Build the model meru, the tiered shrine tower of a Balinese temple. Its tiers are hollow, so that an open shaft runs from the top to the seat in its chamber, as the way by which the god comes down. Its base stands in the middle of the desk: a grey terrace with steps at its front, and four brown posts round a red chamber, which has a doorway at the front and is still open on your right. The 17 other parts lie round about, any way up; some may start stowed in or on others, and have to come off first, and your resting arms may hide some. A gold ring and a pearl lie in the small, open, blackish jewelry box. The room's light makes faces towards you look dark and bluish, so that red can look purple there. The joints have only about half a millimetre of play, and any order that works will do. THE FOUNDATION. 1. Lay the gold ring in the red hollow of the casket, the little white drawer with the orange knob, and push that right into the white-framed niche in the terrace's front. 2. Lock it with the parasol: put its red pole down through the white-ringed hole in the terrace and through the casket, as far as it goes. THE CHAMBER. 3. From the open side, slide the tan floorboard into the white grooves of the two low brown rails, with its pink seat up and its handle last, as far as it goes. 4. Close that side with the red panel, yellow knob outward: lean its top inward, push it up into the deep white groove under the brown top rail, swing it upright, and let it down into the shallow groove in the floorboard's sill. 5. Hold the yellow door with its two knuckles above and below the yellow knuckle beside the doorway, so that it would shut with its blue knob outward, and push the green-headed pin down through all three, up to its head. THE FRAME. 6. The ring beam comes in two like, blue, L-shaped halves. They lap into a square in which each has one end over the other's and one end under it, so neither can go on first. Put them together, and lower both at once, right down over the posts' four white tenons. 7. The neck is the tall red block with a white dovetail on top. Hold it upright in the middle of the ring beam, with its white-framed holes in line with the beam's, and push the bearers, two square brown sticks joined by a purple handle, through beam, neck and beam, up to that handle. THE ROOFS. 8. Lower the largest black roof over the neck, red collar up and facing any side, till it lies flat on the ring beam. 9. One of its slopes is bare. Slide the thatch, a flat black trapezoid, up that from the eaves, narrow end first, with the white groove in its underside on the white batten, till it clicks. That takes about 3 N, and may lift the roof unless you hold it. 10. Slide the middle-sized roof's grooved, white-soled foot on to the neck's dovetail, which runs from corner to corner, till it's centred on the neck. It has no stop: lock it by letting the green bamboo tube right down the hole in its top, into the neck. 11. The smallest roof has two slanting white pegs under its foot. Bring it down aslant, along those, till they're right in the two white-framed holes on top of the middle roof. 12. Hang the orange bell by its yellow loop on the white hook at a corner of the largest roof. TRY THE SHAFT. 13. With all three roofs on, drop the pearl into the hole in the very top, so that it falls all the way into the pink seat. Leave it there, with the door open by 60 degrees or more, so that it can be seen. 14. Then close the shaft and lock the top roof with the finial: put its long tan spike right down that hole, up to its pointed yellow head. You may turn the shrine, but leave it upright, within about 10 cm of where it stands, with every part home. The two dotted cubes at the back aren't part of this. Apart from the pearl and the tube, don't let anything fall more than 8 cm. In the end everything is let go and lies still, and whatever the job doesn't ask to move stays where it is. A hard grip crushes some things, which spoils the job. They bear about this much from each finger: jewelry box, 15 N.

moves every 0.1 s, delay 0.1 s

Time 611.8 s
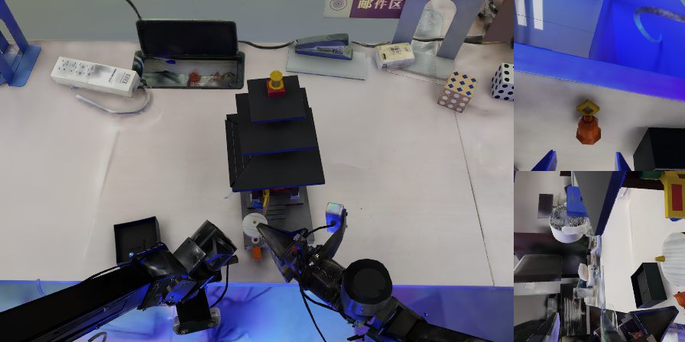C562 R497676319425512565513599497026 L466711317493590543402502479039

hold
hold
hold
hold
hold
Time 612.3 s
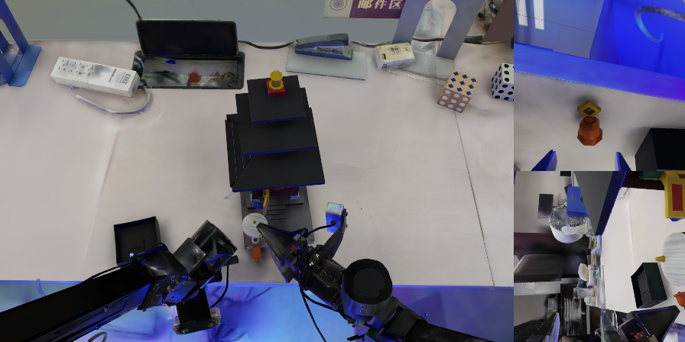C562 R497676319425512565513599497026 L466711317493590543402502480039

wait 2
L499506503499500501500
L498511506
L499510506
L500507506
